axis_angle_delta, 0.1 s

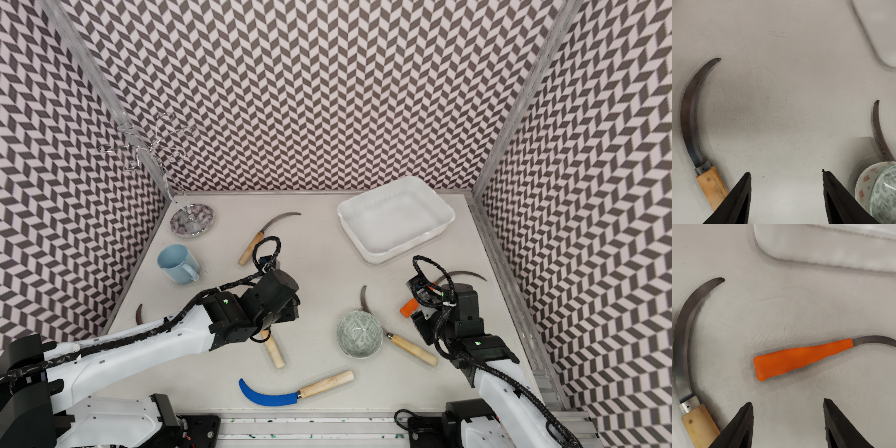R 253 -268 94, 64 13 -75, 47 -85 25, 46. L 263 75 122, 57 -17 -81, 4 -97 23, 51. Camera -41 -58 798, 63 1 -78, 0 -100 -1

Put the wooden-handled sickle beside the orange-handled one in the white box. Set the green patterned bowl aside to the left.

right position: -2.2 0.8 -0.8; rotation: -0.14 0.70 0.70 10.2; gripper: 4.6
left position: -2.4 -2.2 -0.8; rotation: -0.08 0.98 0.21 10.2; gripper: 5.0
